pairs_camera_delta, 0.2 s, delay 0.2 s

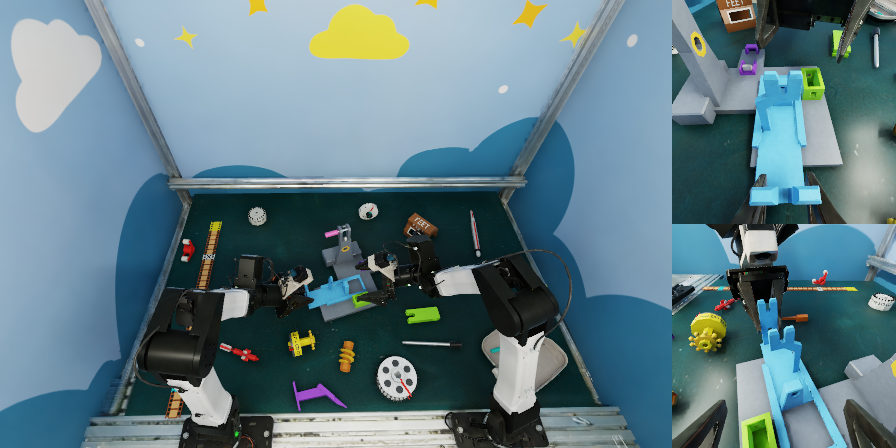R 68 159 927, -96 17 20, -2 -79 62, 91. L -78 194 927, 80 11 58, 32 75 -58, 28. Camera 906, 2 -63 -78

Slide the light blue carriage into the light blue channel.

R: position x=+0 y=+0 z=+0 rotation rx=+0.0 ry=-0.1 rz=+0.0 | L: position x=+9 y=-3 z=+5 rotation rx=+0.3 ry=-0.3 rz=+0.2 grip=-28
